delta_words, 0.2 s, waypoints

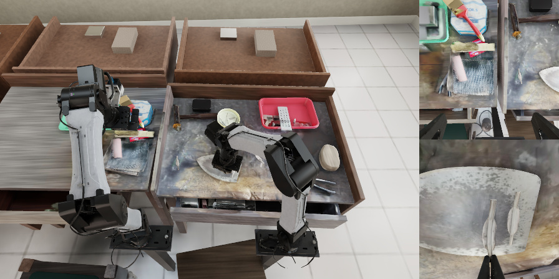R 62 872 443, 1 100 -1, 95 -1 -32, 4. L -278 612 477, 2 90 43, 100 0 -4, 95. Camera 917, 0 83 56, 100 0 0

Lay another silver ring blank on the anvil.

R right 2 down 5 near 1 ccw 1 close 4 L right 0 open 1
